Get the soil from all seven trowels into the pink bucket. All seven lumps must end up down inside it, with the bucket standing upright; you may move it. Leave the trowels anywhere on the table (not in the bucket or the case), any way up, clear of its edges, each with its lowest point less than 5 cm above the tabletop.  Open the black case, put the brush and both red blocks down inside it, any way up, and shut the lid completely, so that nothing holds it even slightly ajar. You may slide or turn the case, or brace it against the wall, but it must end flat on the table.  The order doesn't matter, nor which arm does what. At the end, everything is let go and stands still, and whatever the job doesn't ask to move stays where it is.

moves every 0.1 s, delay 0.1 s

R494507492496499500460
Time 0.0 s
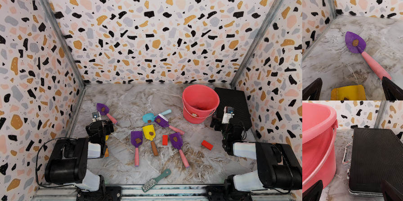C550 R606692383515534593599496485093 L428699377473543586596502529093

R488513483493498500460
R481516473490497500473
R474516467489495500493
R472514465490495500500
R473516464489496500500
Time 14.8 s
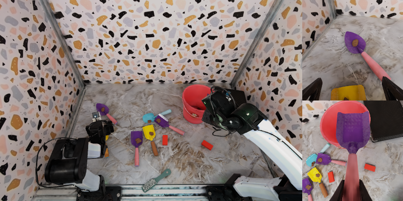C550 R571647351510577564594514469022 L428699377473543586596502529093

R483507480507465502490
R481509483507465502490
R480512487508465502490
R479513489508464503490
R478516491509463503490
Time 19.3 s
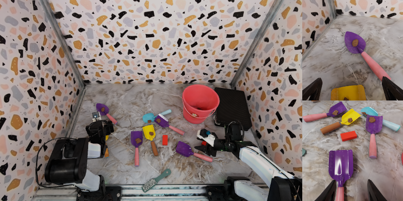C550 R561697344427558536540494592050 L428699377473543586596502529093

R474472557509511508500
R473477556508510508500
R472481555508510508500
R472485553508509508500
R473488551508509508500
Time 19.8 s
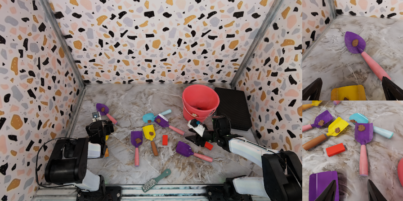C550 R551698358428556541548498588050 L428699377473543586596502529093

R480483542508507507500
R482485537509506507500
R483486533509505506500
R483491531508503506500
R485490527507503505500
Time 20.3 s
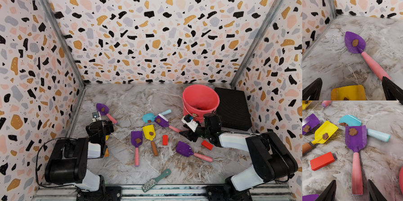C550 R546704367430556545554500584050 L428699377473543586596502529093

R488488523508502505500
R489486519508501505500
R491488516507500505500
R492490513505500504500
R492491512505500504500
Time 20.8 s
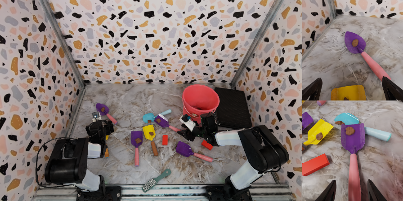C550 R544707370431555546555500583050 L428699377473543586596502529093

R492492511505500504500
R492492510505500504500
R493490510505500504500
R493489509505500504500
R493489508504500503500
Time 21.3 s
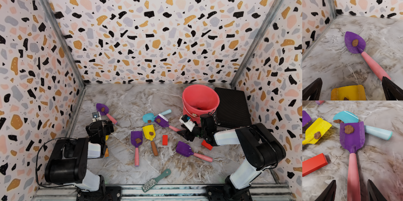C550 R544709371431555546556500583050 L428699377473543586596502529093

R493489508504500503500
R493489508504500503500
R493489507504499503500
R494490507504499503500
R495491507503500503500
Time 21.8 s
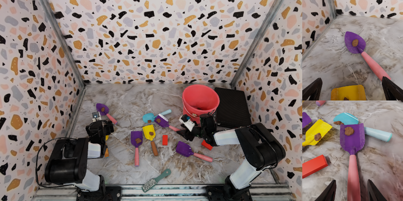C550 R543708371430554547556500583050 L428699377473543586596502529093

R496492506503500502500
R497494504
R499496502
hold
hold
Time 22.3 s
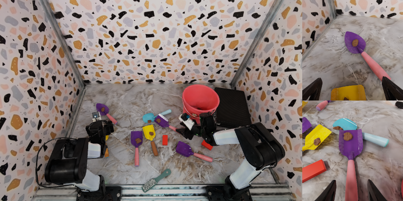C550 R542706373429551549556498583050 L428699377473543586596502529093

hold
R492500507502498501500
R484501514505498502500
R482512514505498502500
R486522509503498502500
R494526504500500500500
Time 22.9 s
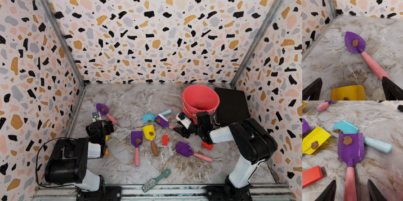C550 R538709376427549548554497584050 L428699377473543586596502529093

R498524502499501500500
R499515500500500500500
R500511499499501499500
R501506499499501499480
R501504499499501499480
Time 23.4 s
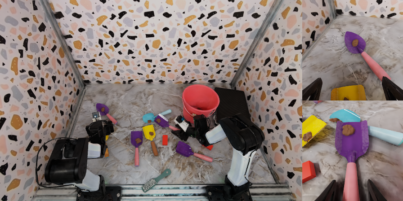C550 R537717376427551546553499585045 L428699377473543586596502529093

R501504499500501499483
R501504499500501499493
R501505499500501499490
R502506499499501499493
R502497498499501499479
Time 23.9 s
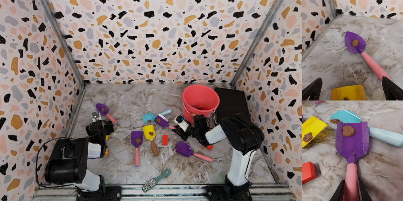C550 R537716376427550547553499585020 L428699377473543586596502529093

R502488497499501499481
R502472495498501499482
R500457494499500499482
R498450493
R496454493
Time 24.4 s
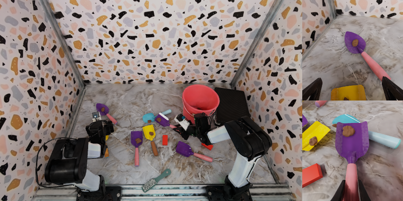C550 R537709375428551547554499584019 L428699377473543586596502529093

R498474493
R500489494497501499490
R502496497
R501494499
R500491501
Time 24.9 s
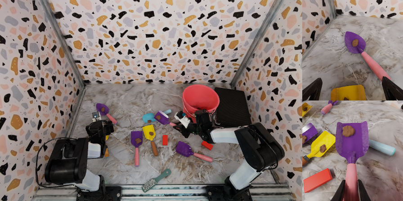C550 R536703373428553546554500584019 L428699377473543586596502529093

R500490502
R500489502
R499490502
R499493502
R499497502
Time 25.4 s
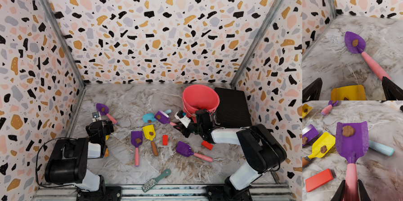C550 R536701373428552546554500584019 L428699377473543586596502529093

hold
hold
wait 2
R504501498495506497490
R508501495490512495490
R510490493488519494490
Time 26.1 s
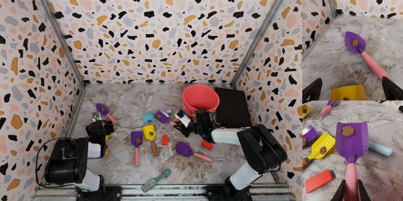C550 R537700373430553547556500583019 L428699377473543586596502529093

R510480494487524494490
R510470495488527494490
R511467496488530494490
R514466497488531494490
R518467497487532493490
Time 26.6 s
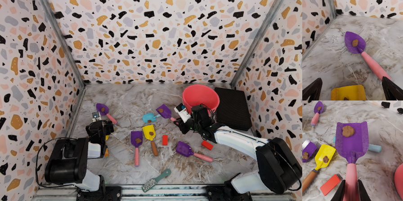C550 R536686372445561557575505566019 L428699377473543586596502529093

R523467499487533494490
R528467499488533494490
R535468501489532494490
R539469503489532495490
R541474506490532495490
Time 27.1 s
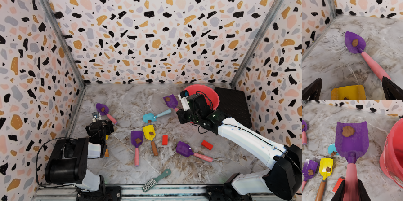C550 R539666373467567566593509536019 L428699377473543586596502529093

R542481509490532495490
R542495510488532495490
R544503511487532495490
R542511510486530496490
R539514509485528498490
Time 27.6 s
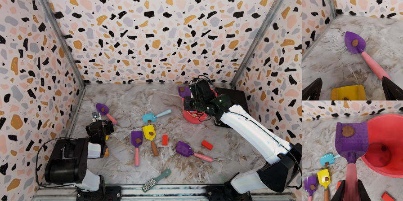C550 R550653378490573568599513502019 L428699377473543586596502529093

R533522508481522502490
R528527508478518505490
R522533507475511509490
R516537504474506512490
R512540501472502514490
